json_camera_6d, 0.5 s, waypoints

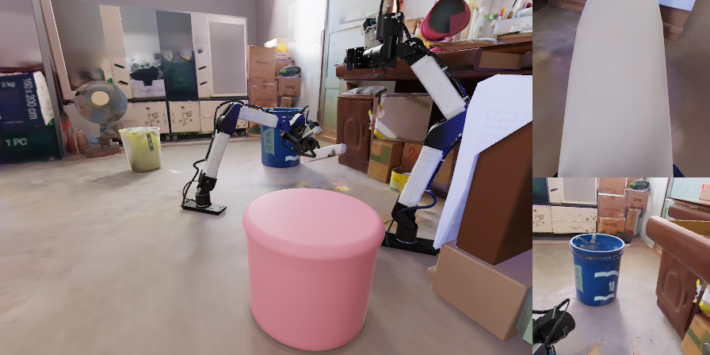R 328 -415 942, -12 -29 95, 99 -13 9, 94. L 220 -98 1140, 64 58 -51, -69 14 -70, 54. Camera 512, 0 -95 -32
{"right": {"position": [0.328, -0.415, 0.942], "rotation": [-0.102, -0.948, -0.303, 0.987, -0.134, 0.087], "gripper": 0.094}, "left": {"position": [0.220, -0.098, 1.140], "rotation": [0.334, -0.803, -0.494, -0.695, 0.144, -0.704], "gripper": 0.054}}

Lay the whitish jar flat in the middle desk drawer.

{"right": {"position": [0.252, -0.287, 0.935], "rotation": [-0.210, -0.977, -0.042, 0.838, -0.201, 0.508], "gripper": 0.094}, "left": {"position": [0.178, -0.205, 1.076], "rotation": [0.063, -0.919, -0.389, -0.828, 0.169, -0.535], "gripper": 0.014}}
